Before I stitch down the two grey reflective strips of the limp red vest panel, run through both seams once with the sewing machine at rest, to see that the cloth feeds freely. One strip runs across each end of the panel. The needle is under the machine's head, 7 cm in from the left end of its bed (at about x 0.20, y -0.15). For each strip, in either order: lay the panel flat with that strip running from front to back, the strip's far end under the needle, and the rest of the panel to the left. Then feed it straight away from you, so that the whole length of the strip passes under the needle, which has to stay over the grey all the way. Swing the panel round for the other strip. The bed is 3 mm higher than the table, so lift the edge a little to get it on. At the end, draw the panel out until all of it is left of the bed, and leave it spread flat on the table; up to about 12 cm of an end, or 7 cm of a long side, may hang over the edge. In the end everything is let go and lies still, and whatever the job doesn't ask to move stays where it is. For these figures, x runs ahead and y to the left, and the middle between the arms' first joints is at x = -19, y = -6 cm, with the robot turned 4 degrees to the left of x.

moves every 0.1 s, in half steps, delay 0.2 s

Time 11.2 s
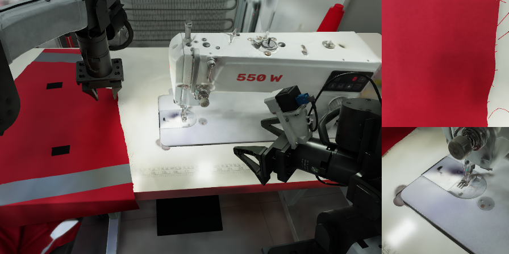C550 R534598333432539562568500574092 L453622378498600508598501522041

R498498498 L510500503
L506500501
hold
hold
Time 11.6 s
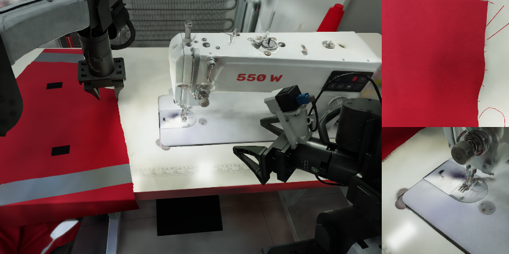C550 R533598333431538562567500574092 L455621378498600509598500522041

hold
hold
L502506502
L502512502
